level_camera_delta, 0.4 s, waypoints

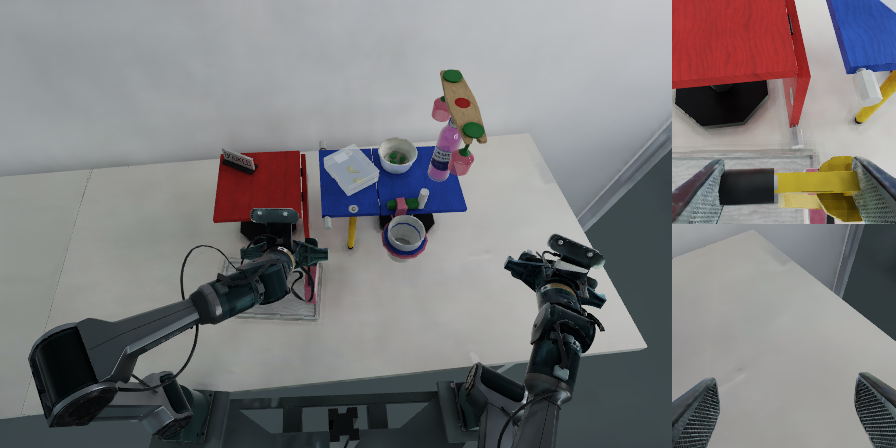R 415 662 339, 41 55 73, 88 -2 -47, 80. L -85 702 403, 6 73 68, 100 -4 -5, 72. Camera 916, 1 84 54, 100 -1 0

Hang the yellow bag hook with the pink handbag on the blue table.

R500500500500500500501 L562507530513487505487
